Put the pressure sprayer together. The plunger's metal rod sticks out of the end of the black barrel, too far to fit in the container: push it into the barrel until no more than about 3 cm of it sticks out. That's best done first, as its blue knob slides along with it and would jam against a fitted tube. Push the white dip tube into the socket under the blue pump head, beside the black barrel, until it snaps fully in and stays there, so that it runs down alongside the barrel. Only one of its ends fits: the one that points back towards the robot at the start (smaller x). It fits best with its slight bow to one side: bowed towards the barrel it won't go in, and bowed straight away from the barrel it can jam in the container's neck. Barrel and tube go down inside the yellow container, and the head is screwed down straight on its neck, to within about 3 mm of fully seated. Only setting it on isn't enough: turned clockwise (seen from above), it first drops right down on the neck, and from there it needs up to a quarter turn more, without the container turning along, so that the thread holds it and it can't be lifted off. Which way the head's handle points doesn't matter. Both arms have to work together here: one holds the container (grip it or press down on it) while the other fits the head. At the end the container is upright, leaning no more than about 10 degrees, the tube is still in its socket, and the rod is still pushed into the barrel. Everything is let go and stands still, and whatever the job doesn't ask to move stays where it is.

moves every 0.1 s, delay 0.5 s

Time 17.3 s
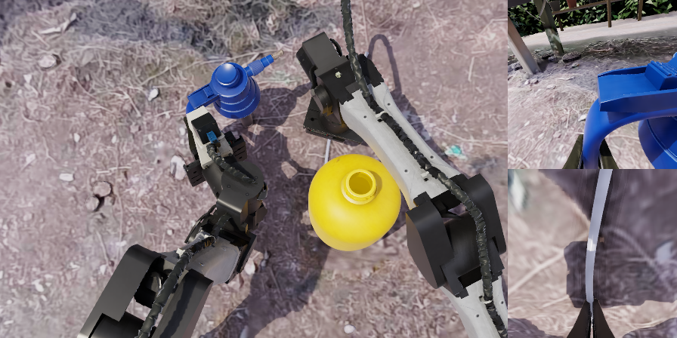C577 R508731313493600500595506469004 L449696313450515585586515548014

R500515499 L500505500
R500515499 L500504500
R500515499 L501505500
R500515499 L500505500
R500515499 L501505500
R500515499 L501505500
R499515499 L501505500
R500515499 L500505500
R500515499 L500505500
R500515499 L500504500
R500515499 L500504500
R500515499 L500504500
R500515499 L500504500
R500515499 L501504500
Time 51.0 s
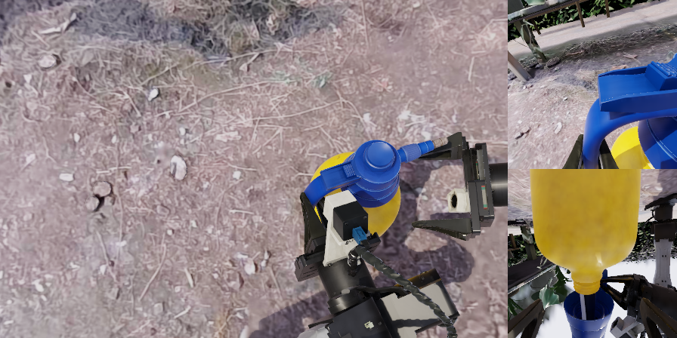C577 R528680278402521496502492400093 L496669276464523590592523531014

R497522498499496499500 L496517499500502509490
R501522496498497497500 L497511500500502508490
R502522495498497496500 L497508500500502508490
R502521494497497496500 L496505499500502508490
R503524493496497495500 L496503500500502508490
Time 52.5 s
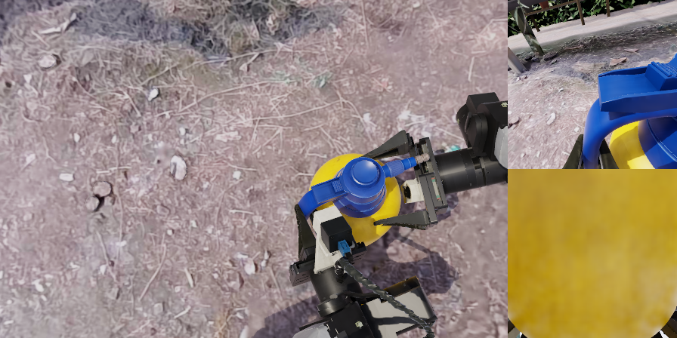C577 R517687278403516483517495402093 L494682274466521592593520530014

R504533491496495491500 L496501499498500507490
R504533491496495491500 L495501499498500507490
R504533491496495491500 L495501499498500507490
R504533491496495491500 L496500499498500507490
R504533491496495491500 L495500499498500507490
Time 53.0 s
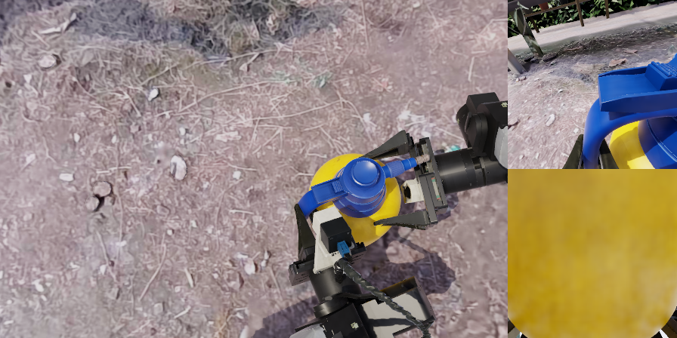C577 R517687278403516483517495402093 L494682275466521592593520530014

R504533491496495491500 L495501498498500507490
R504533491496495491500 L496501498498500507490
R504533491496495491500 L495500499498500507490
R504533491496495491500 L495501499498500507490
R504533491496495491500 L496501499498500507490
R504533491496495491500 L495501499498500507490
R504533491496495491500 L495501499498500507490
R504533491496495491500 L496501499498500507490
R504533491496495491500 L496501498498500507490
R504533491496495491500 L496500499498500507490
R504533491496495491500 L495501499498500507490
R504533491496495491500 L496501498498500507490
R504533491496495491500 L496501498498500507490
R504533491496495491500 L496500499498500507490
R504533491496495491500 L496503504498508505490
R504533491496495491500 L497505509498515504490
R504533491496495491500 L499506514497522503490
R505532492496496492500 L507506520496526504490
R506532493496496492500 L511506522496529506490
R506531492497496492500 L512505521497531506490
R505531491497495492500 L512506520497532506490
R504530491498495491500 L513507519498532505490
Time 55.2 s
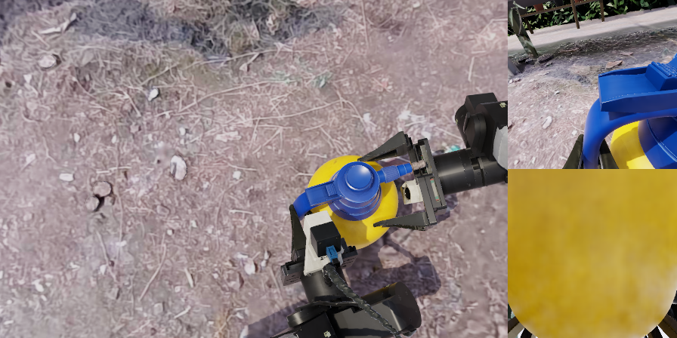C577 R517687278403517481518494402093 L492683275473520594596516524014

R503530490498495491500 L512507513499524505490
R503530490498494491500 L512507511499523505490
R502530489499494491500 L511507509498522504490
R502529489499494492500 L511508508498522504490
R501529489499494492500 L511508507498521503490
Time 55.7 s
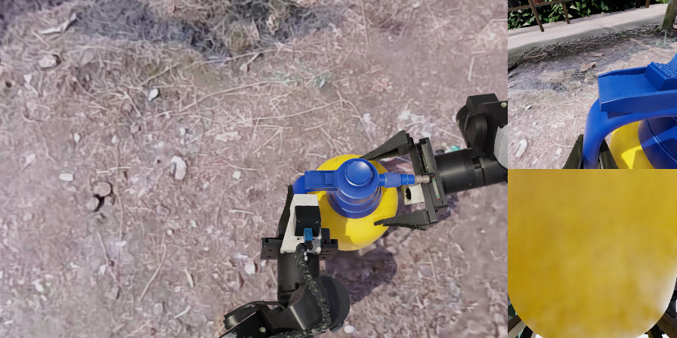C577 R517688279403516483516492402094 L493683282506523597599514491014

R501529488499494492500 L511508506499521503490
R501529488499493492500 L511508506499521502490
R501529488499493492500 L511508504499519502490
R501529488499493492500 L510508501499515502490
R501529489499494492500 L508508499499510502490
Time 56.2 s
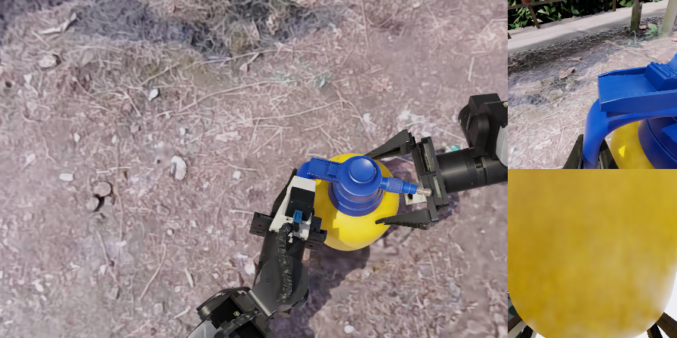C577 R518688279403516483515491402094 L494684287524523594595514472014

R501529489499494492500 L507508498499508503490
R501529489499494492500 L506508498500506503490
R501529489499494491500 L506508498499506503490
R501529489499494491500 L506508498499506502490
R501529489499494492500 L506508498499506502490
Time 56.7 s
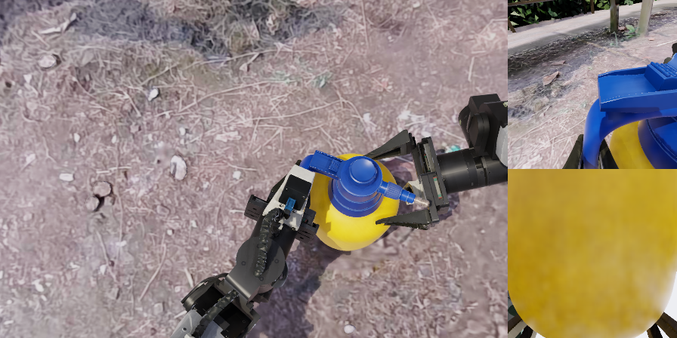C577 R518688279403516483516492402094 L495684289539524589590513458014

R501529489499494492500 L506508498499506502490
R501529489499494492500 L506508498499506502490
R501529489499494492500 L506508498499506502490
R501529489499494492500 L506508498499506502490
R501528489499494492500 L505508497499505503490
R501529489499494492500 L505508497499504503490
R501529489499494492500 L504507497499503503490
R501528489499494492500 L504508496498503503490
R501529489499494492500 L504508496498503503490
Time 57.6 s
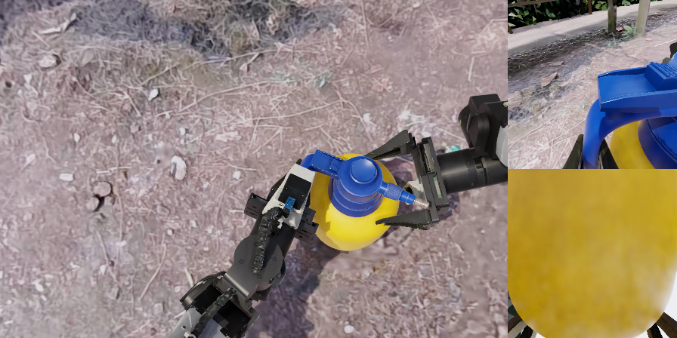C577 R518688279403516483516492402094 L496684290540524588589513456014

R501529489499494492500 L504508496498503503490
R501528489499494492500 L504508496498503502490
R501528489499494492500 L504508497498503502490
R501528489499494492500 L504508496498503503490
R501529489499494492500 L504508496498503503490
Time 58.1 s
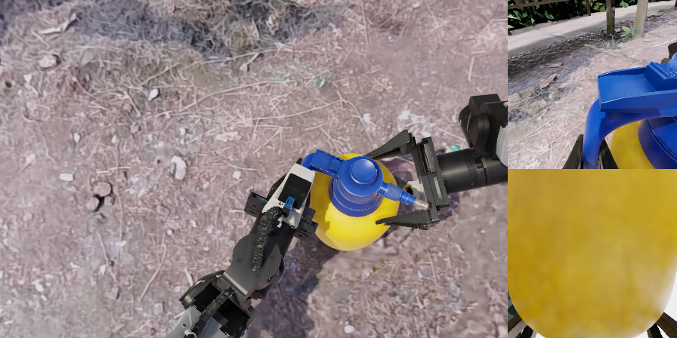C577 R518688279403516483515492402094 L496684290541523588588513455014

R501529489499494492500 L504508496498503503490
R501529489499494492500 L504508497498503503490
R501529489499494492500 L504508497498503502490
R501528489499494492500 L503508497498503502490
R501528489499494492500 L507508500498510502490
R501529489499494492500 L510509504497516501490
R501528489499494492500 L513509506497522501490
R501528489499494492500 L515509506497525501490
R501529489499494492500 L516509506497526501490
R501529489499494491500 L517509505497526501490
R501528489499494492500 L518509504497526501490
R501528488499493492500 L518509502497526501490
R501528488499493491500 L515509499497519501490
R501528488499493491500 L514509498497518501490
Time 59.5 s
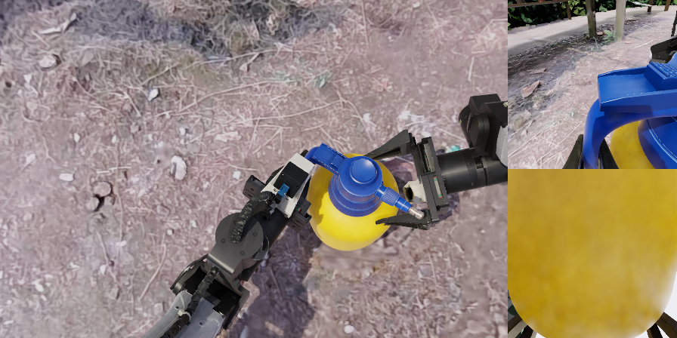C577 R518688279403516483515492402094 L498684293558522579579510439014

R501528488499493491500 L513509498496517501490
R501528488499493491500 L514509498496518501490
R501528488499493491500 L515509497496518501490
R500528488499493491500 L515509496496518501490
R500528488499493491500 L515510496496518501490
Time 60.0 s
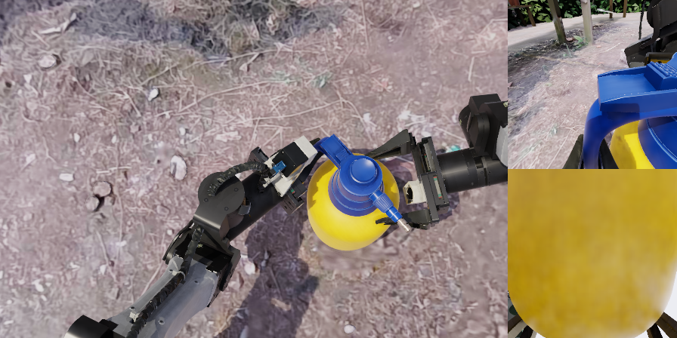C577 R518688279403516484515491402094 L502685296577521561560509421014

R500528488499493492500 L512509495496515501490
R500528487499493492500 L510509494496511502490
R500527487498493492500 L508509492497507502490
R500527487498493492500 L507509492497506502490
R500527487498493492500 L506509493496505502490
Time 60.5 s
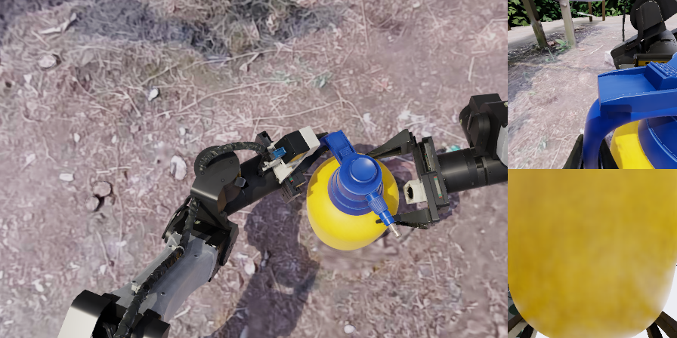C577 R518688279403516484515492401094 L505685298586520546546507412014

R500527487498493492500 L506509493496505502490
R500527488498494492500 L506509493496504502490
R500527488497494492500 L506509493496504502490
R499527488497494492500 L506509493496504502490
R499527488498494492500 L506509493496504502490
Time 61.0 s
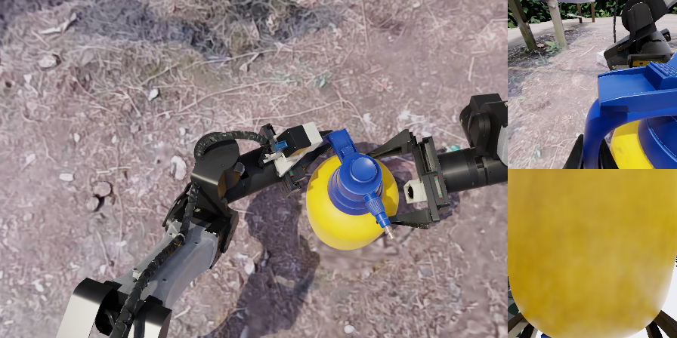C577 R518688279403516484515493401094 L507685299589519540540507408014

R500527488498494492500 L506509493496504502490
R499527488498494492500 L506509493496504502490
R500527488498494492500 L505509494496504502490
R499527488498494492500 L505509494496504502490
R499527488497494492500 L505509494496503501490
R499527488498494492500 L505509493496503501490
R499527488498494492500 L505509493496503501490
R499527488498494492500 L505509494496503501490
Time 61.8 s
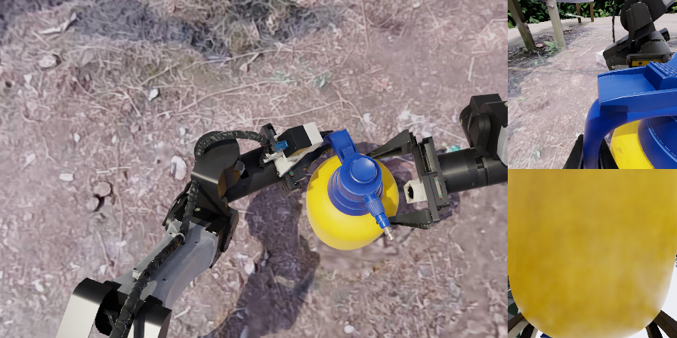C577 R518688279403516484515493401094 L507685299590520540539507408014

R499527488498494492500 L504514493495504502490
R499527488497494492500 L504518493494504503490
R499527488498494492500 L504521492493504503490
R500527488498494492500 L503524492493504504490
R499527488498494492500 L503525492492504504490
R499527488498494492500 L505526492492507504490
R499527488498494491500 L507527493492510504490
